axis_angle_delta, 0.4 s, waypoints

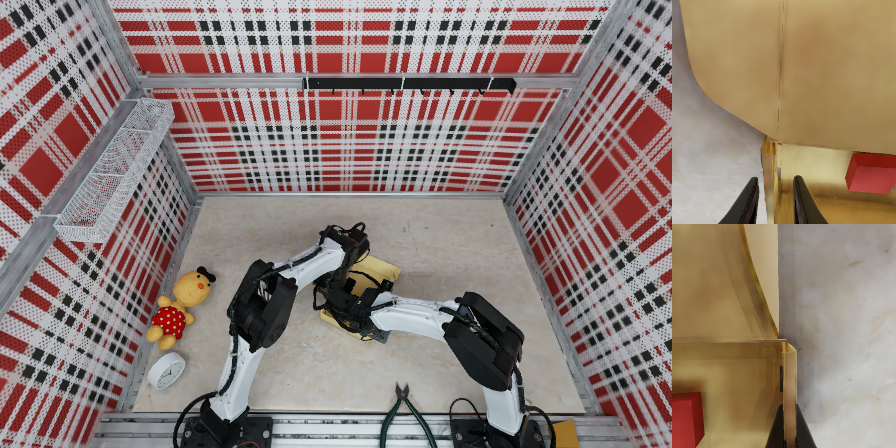R 257 -47 26, 34 -24 -91, -46 -88 6, 5. L 329 76 43, -3 11 -99, -45 -89 -9, 26. Camera -96 57 911, 62 1 -78, 1 -100 0

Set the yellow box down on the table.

right position: 0.0 -0.1 0.0; rotation: -0.83 0.56 0.00 0.2; gripper: 0.0
left position: 3.0 1.0 5.4; rotation: -0.81 -0.51 -0.28 1.5; gripper: 2.7
